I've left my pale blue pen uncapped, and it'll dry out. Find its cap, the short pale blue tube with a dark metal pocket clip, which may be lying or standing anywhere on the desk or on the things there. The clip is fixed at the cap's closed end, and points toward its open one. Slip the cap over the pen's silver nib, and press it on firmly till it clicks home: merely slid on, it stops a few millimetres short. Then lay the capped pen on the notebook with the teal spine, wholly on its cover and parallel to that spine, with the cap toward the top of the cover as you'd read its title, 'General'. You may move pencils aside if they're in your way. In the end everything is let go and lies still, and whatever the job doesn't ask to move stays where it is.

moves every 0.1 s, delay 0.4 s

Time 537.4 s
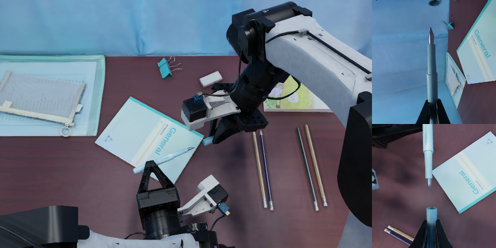C565 R508647310454582465455513589012 L479641297476515596493598483010

R500502501
hold
hold
hold
hold
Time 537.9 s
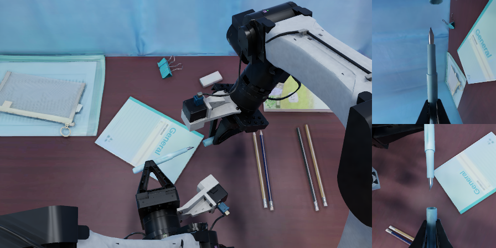C565 R508647310454582465455513589012 L479641297476515596493598483010

L501503501
L503505502
L506506504
L509506505
L509505504
L510505503
L511505504
L509505504
L510504504
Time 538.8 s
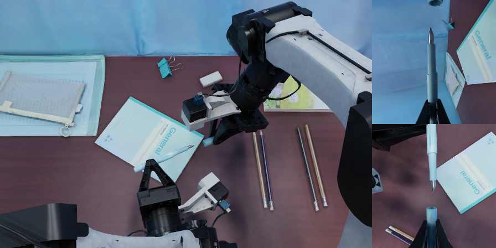C565 R508647310454582465455513589012 L479641298475516596494598482010

L511504504
L510504504
L507504503
L507503502
L506502502
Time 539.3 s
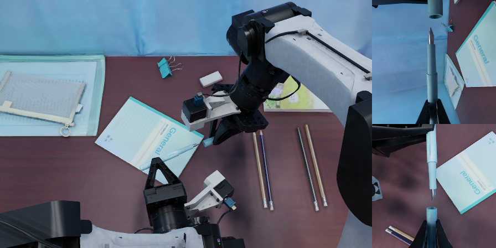C565 R508648310454582465455513588012 L482642299475516596494598482010

L506502501
L506502501
L505501501
L503500501
hold
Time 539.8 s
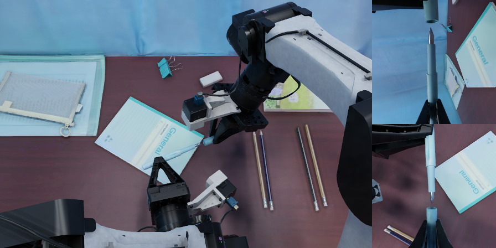C565 R508648310454582465455513589012 L482643299475516595492598481010

hold
hold
hold
hold
L505500503
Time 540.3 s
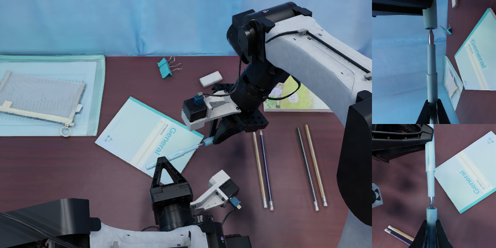C565 R508648310454582465455513589012 L484643299476516596494598482010

L509501505
L516502508
L521503511
L523503512
R502501502 L523504512
R502501502 L521504512
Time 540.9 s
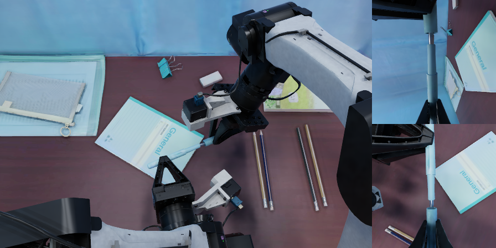C565 R508648310454581465455513588012 L485643300476516596494598482010

R502501502 L520504511
R502501502 L518504510
L520503510499501503491
R497498497 L517502508499501503491
R494496495 L518501507499501503491
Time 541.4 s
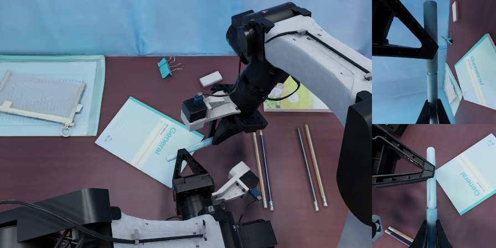C565 R508648310454581465455513588012 L493645304476515596495598483010

R492495493497501502490 L519501507
R491494492496501503490 L520501508
R488493491495501504490 L518500507
R487492489494502505490 L519500506
R486491488494502506490 L520500506
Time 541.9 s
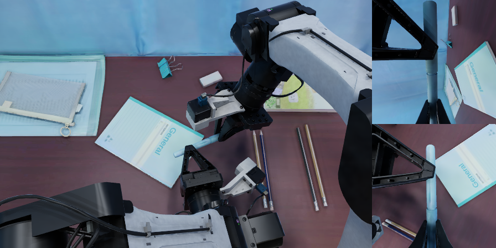C565 R511649312458585468455511588012 L496646306475514596493598484010

R485490487493502507490 L522501507499501498491
R483490487493502507490 L522501507499501497491
R482489486492502508490 L520500506499501496491
R481489485492502508490 L517500504499502495491
R481488484491502509490 L516500503499502495491
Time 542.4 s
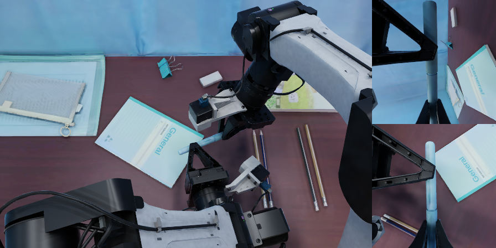C565 R513650313461587470455510588012 L498647307475513596489598483010

R480488483491502509490 L516500503499502495491
R479488482491502509490 L514500503499501494491
R479487482491502509490 L514500502499501494491
R479488482491502509490 L514500502499501494491
R479488482491502509490 L514500502499501494491
